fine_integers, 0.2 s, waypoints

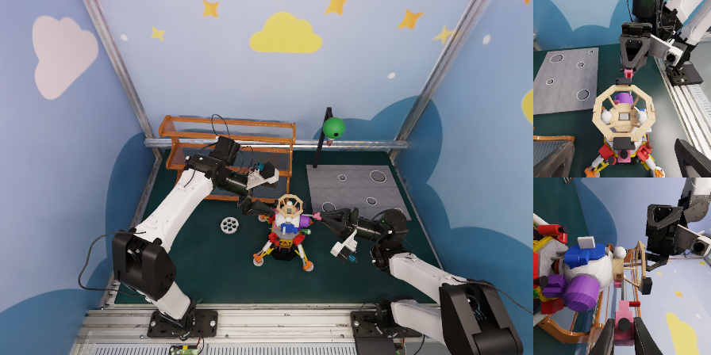R 246 -112 234, 32 95 2, 1 -2 100, 16. L 273 45 294, -7 -87 -49, -100 9 -2, 92. Camera -138 74 882, 64 -2 -77, 0 -100 2
24555,-11240,23355,3502,20358,20746,1551,27297,4503,29367,14919,-16445,8893,9214

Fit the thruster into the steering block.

24962,-11242,23448,3539,20309,20448,8,27313,4500,29389,14918,-16449,8900,9312
